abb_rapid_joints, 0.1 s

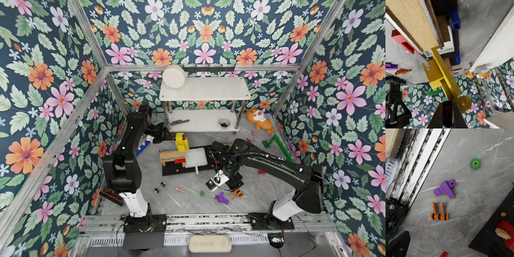R joints 55 91 83 -84 -8 -67, 138 -76 182, -14 4 -99, 84 53 -9, 89. L joints 0 102 94 -71 42 -90, 367 190 220, 13 -66 -74, 98 -2 19, 13. Camera -125 84 908, 63 -1 -78, -2 -100 0
T_ROB_R: MoveAbsJ [55.3,90.5,83.0,-84.2,-7.7,-66.8], vmax, fine, tool0;
T_ROB_R: g_MoveTo 89.1;
T_ROB_L: MoveAbsJ [-0.3,101.6,94.1,-70.7,42.0,-89.7], vmax, fine, tool0;
T_ROB_L: g_MoveTo 13.1;

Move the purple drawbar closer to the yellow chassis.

T_ROB_R: MoveAbsJ [53.1,92.7,83.2,-82.8,-12.6,-55.6], vmax, fine, tool0;
T_ROB_R: g_MoveTo 89.8;
T_ROB_L: g_MoveTo 0.0;
